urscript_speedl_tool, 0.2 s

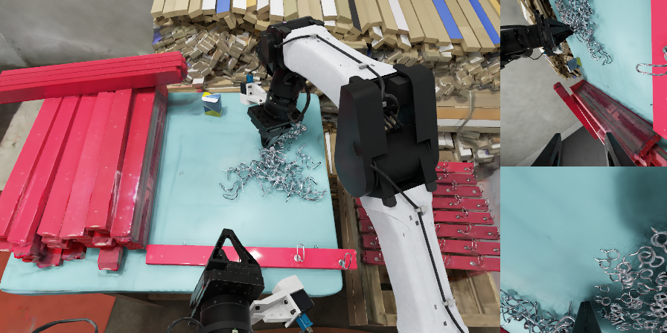R 33 555 365, -21 96 -20, 82 29 49, 1. L -39 426 104, -10 41 91, -36 83 -42, 42. Camera 569, 0 88 48, 100 0 0

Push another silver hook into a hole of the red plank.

speedl(in_tool([0.007, -0.009, -0.039, 0.00, 0.00, 0.00]), a=5) # right
rq_move(255) # right
speedl(in_tool([0.000, 0.000, 0.000, 0.00, 0.00, 0.00]), a=5) # left
rq_move(141) # left
